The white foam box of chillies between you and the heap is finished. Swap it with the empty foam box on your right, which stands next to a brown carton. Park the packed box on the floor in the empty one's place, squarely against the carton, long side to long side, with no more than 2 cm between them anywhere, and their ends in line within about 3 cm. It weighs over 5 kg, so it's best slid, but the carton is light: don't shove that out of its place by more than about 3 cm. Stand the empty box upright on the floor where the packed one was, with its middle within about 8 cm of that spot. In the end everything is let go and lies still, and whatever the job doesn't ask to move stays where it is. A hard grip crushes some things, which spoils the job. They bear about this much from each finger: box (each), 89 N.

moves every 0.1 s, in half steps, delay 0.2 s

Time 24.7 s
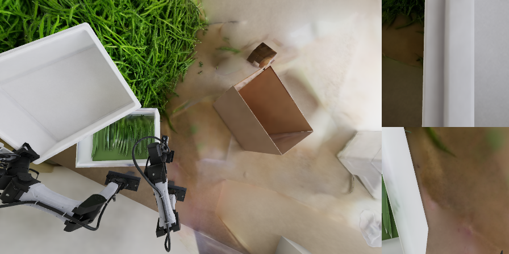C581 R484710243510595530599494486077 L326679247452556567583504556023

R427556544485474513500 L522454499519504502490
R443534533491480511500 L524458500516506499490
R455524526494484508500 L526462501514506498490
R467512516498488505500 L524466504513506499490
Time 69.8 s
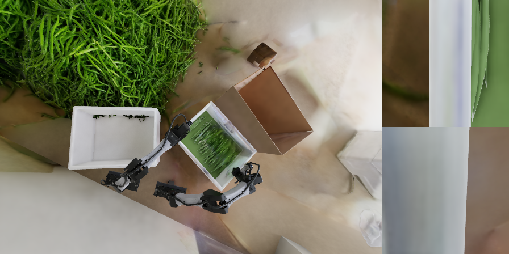C581 R618755201510597520570507429022 L514751276528591529569502428022

R507438494505516489490 L573378553527516470490
R507438494505516489490 L573378553527514470490
R509440495507514490490 L571374547527514469490
R512440499507510490490 L563374540525510470490
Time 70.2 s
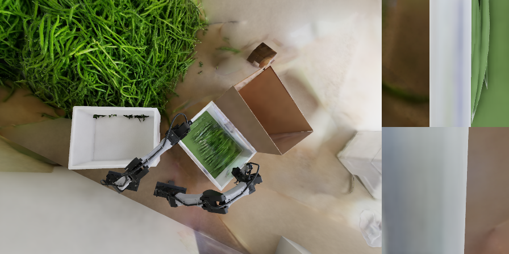C581 R617755201511597520569507428022 L515751277529591529568502427022

R512446499507508490490 L561376539525508470490
R512450497507508490490 L562374537525508470490
R512454497508508488490 L560372536525508470490
R511458496508508488490 L560372538525508470490
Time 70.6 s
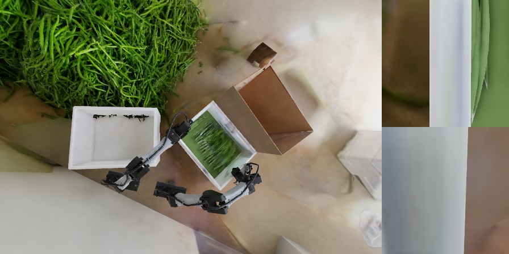C581 R617755200511598519568507427022 L515751278529591528567502426022

R509462495507508490490 L560372536525508470490
R509464495506506492490 L560370536526506468490
R511466496506504492490 L560370536526506468490
R511468496506504492490 L559372535525506470490
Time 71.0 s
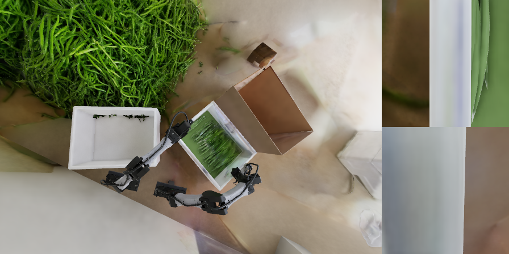C581 R616755200512597519567507426022 L515751279529591528566502425022

R511468496506504492490 L558374533525506470490
R510470498506508492490 L567378546525510470490
R510472498506506492490 L565380545524508471490
R510476498506506492490 L561382541522508471490
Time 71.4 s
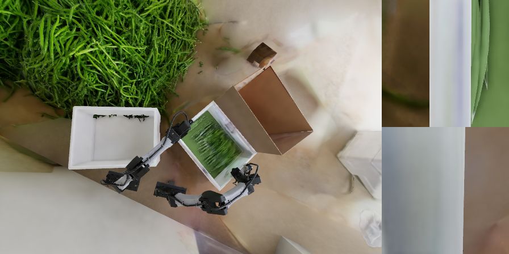C581 R616755200512597519566507425022 L516751279530591528566502425022

R510476502506504492490 L559386540521506472490
R511478505505504494490 L561392545519506473490
R510480507505504494490 L559396544519506473490
R511478509506502492490 L556400541519504473490
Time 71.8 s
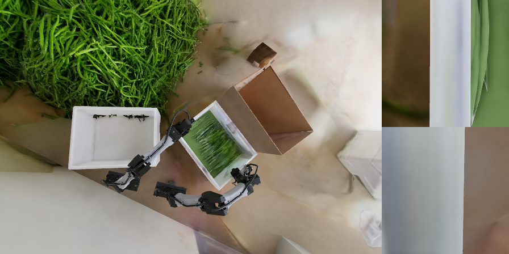C581 R616755199513597519563506423022 L519751282533590528563502422022

R511480509506502492490 L551404537518504475490
R510480511505502494490 L551406538515502476490
R510482511505500494490 L547408532515502476490
R509482513505498494490 L543410531515500476490
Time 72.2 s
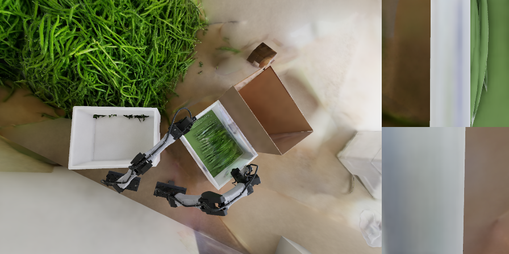C581 R616755199514597518560506420022 L522751286535589528560502420022

R509484513506498492490 L541416532514500478490
R509486513506498492490 L541418530514500478490
R509486513505498494490 L540420529514500478490
R509484515505496494490 L536420527512498479490
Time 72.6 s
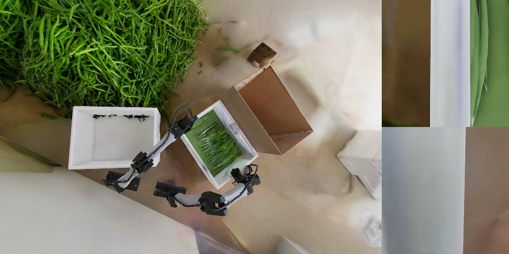C581 R616755199514597518558506419022 L524751287536589528558502419022

R509484515505496494490 L535420525512498479490
R509486515505494494490 L531424523512496479490
R509486515505494494490 L528428520512496479490
R507490514505494494490 L528430520512496479490
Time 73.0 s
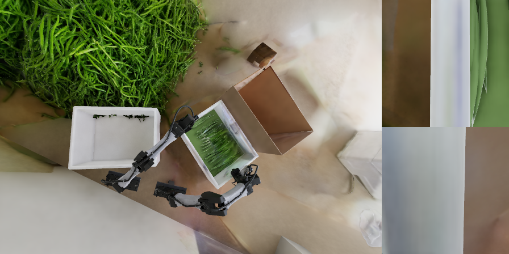C581 R616755199515597518557506418022 L525751289537588528557502418022

R500500500500500500490 L500500500500500500490
hold
L502496501
L502496501
L502496501
L504496502
L502496501
L502496501
L502496501
L502496501
L502496501
L502496501
R503498503 L503496503504500495490
R504502506 L505496504505500494490
R508504510 L505494509507500490490
R512504517 L505492509507498490490
R517508525501496498490 L503492512507496490490
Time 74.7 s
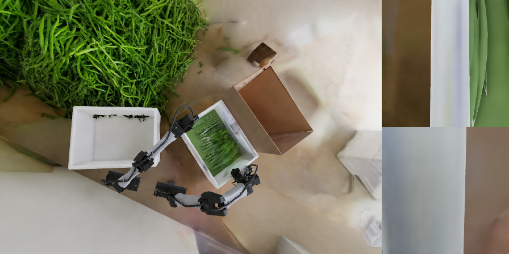C581 R616755199515597518557506418022 L526751289540587529556502417021

R522508534 L504492515506494492490
R527512541501494498490 L504492520506492492490
R531516543502494496490 L505492522507492490490
R532520541502496495490 L503492521507492490490
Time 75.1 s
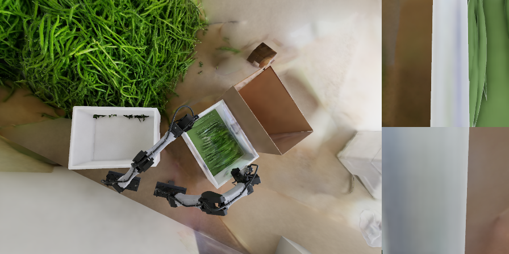C581 R616755199513598517556507418022 L528751291544584531555502417022

R533522548503494493490 L506488525508490488490
R535526553503494493490 L508484530508490488490
R538528557504494491490 L509482533510490487490
R534528555504494491490 L510478531510490487490
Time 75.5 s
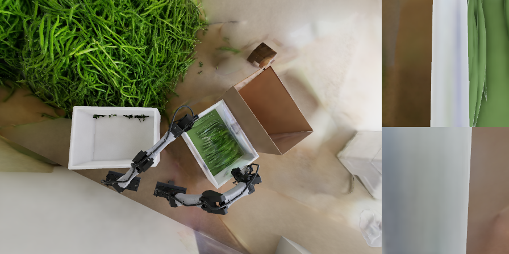C581 R617755199511598516556507418022 L528751291545584532555502417022

R534530555506494492490 L512476532511490485490
R536532560506494492490 L512476536512490483490
R535534562506494492490 L512474536512490483490
R535536562507494490490 L515470535512490483490
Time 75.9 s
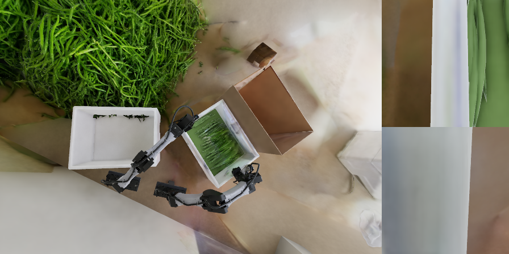C581 R617755199511598515557506418022 L528750291545583532556502417022

R535538564507494490490 L514466537511492485490
R534538561507494490490 L514466537513492486490
R534540561507494490490 L516464538514492484490
R532540561509494491490 L516464538513492486490
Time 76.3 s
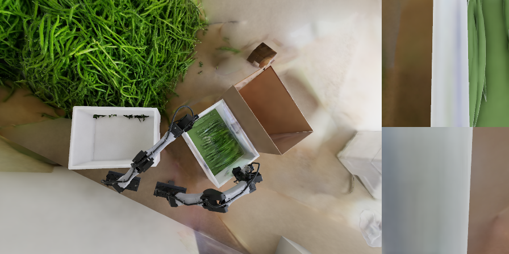C581 R618755200510598514557506418022 L528750291545583532556501417022

R532542561509494491490 L514464537513492486490
R500500500500500500490 L500500500500500500490
hold
R505502504 L500498504
R501502512 L499498508
R501502512 L499498508
R501502512 L499496506
R501502512 L500498504
R502502510 L500498504
R504502506 L501498503
R503502503
R503502503
R503502503
R505502513 L498498510
R507504523 L496496518
R507506532499500497490 L493494525502500496490
R510508542 L489494534
R510510551497500497490 L485494544502500495490
R508512559 L484492550503500493490
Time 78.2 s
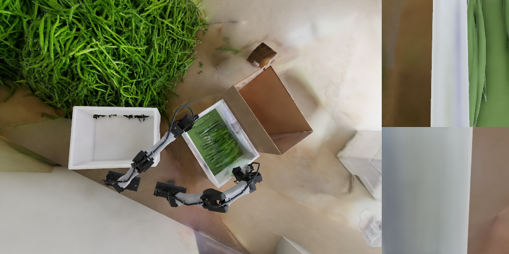C581 R618755200511599514557505418022 L528750291545583532556501417022

R508516561 L482492553503498493490
R508520565502498495490 L479490556503498493490
R507520567 L477488555503498493490
R507520567 L475484555505498494490
